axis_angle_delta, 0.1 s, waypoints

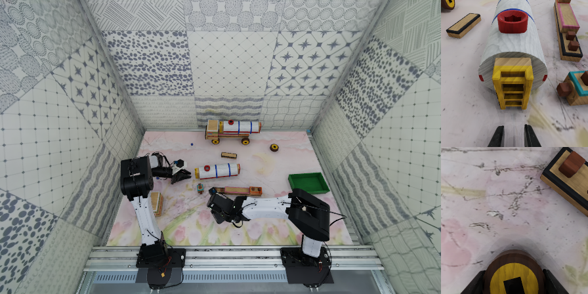R 195 58 23, 36 27 -89, 58 -81 -2, 51. L 388 229 29, 10 -90 -42, -99 -12 0, 19. Camera -112 59 894, 63 -1 -78, -1 -100 0

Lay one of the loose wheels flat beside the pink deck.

right position: 0.5 0.1 0.2; rotation: 0.35 -0.92 -0.19 2.8; gripper: 1.0
left position: 0.0 -0.1 0.0; rotation: 0.11 0.94 0.34 0.2; gripper: 1.9
